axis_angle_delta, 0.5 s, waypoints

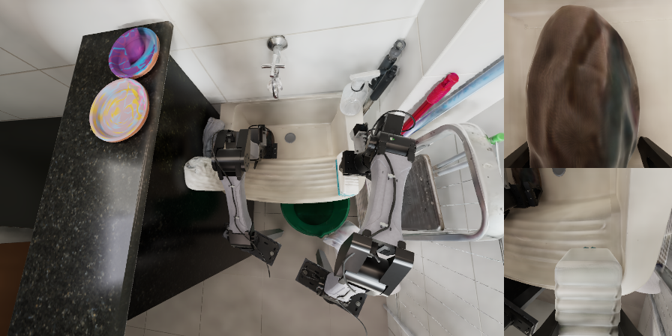R 360 -42 112, -5 30 -95, 40 -87 -30, 38. L 365 318 -177, 33 14 -93, 37 -93 0, 91. Camera 151 -10 876, 10 31 -95, 45 -86 -23

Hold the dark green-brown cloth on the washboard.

right position: -0.1 0.0 0.1; rotation: -0.02 0.10 -0.99 0.6; gripper: 0.0
left position: 0.0 0.0 -0.1; rotation: 0.17 0.97 0.16 0.2; gripper: 1.7
